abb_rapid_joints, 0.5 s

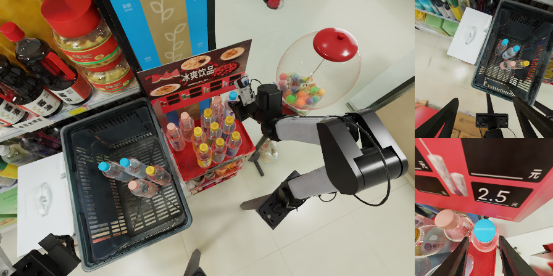R joints -23 91 29 28 -15 -8, 374 -343 193, 84 -8 -54, -12 -99 -3, 50. L joints 13 78 97 -83 5 11, 276 280 424, 44 2 -90, 3 -100 0, 92. Camera 140 3 830, 28 -24 -93, -66 -75 0
T_ROB_R: MoveAbsJ [-23.3,90.9,28.8,28.4,-14.5,-8.0], vmax, fine, tool0;
T_ROB_R: g_MoveTo 49.7;
T_ROB_L: MoveAbsJ [13.5,77.6,96.7,-83.4,5.1,10.6], vmax, fine, tool0;
T_ROB_L: g_MoveTo 92.2;

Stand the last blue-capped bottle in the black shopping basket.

T_ROB_R: MoveAbsJ [-22.7,92.0,31.1,29.3,-13.5,-7.8], vmax, fine, tool0;
T_ROB_R: g_MoveTo 49.6;
